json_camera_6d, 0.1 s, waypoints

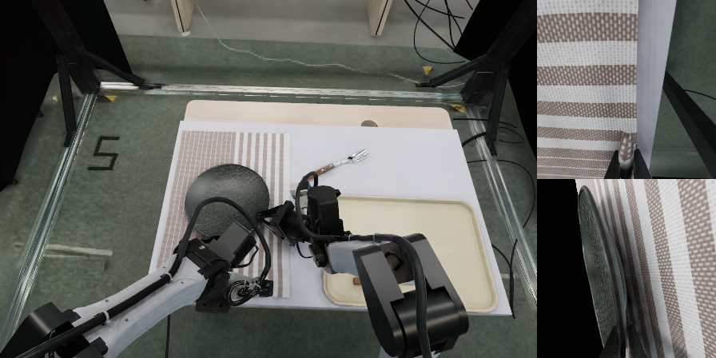R -17 90 827, -80 -14 59, 40 61 68, 7. L -107 247 756, -1 46 89, -3 89 -46, 9. Camera 798, 1 -48 -88
{"right": {"position": [-0.017, 0.090, 0.827], "rotation": [0.457, -0.777, 0.433, 0.397, 0.613, 0.683], "gripper": 0.007}, "left": {"position": [-0.107, 0.247, 0.756], "rotation": [0.999, 0.032, -0.005, -0.031, 0.886, -0.463], "gripper": 0.009}}

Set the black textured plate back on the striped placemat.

{"right": {"position": [-0.017, 0.075, 0.801], "rotation": [0.465, -0.769, 0.438, 0.404, 0.625, 0.668], "gripper": 0.000}, "left": {"position": [-0.109, 0.253, 0.759], "rotation": [0.999, 0.038, 0.005, -0.031, 0.871, -0.490], "gripper": 0.000}}
